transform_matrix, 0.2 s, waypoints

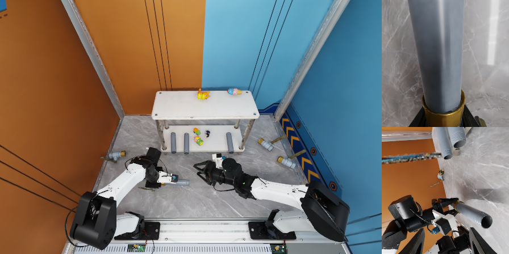R 227 27 161, 40 85 -35, -21 -28 -93, 58. L 213 225 59, 13 -14 -98, -98 11 -14, 40. Camera -124 53 893, 65 1 -76, 0 -100 -1
right matrix: 0.892 -0.214 0.398 0.227 -0.447 -0.283 0.848 0.027 -0.069 -0.935 -0.348 0.161; gripper: 0.058
left matrix: -0.130 -0.983 0.127 0.213 -0.983 0.111 -0.145 0.225 0.128 -0.144 -0.981 0.059; gripper: 0.040

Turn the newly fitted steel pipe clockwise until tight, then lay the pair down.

right matrix: 0.858 -0.127 0.498 0.245 -0.492 -0.486 0.723 -0.007 0.150 -0.865 -0.479 0.156
left matrix: -0.067 -0.992 0.110 0.176 -0.996 0.060 -0.070 0.220 0.063 -0.115 -0.991 0.052; gripper: 0.000
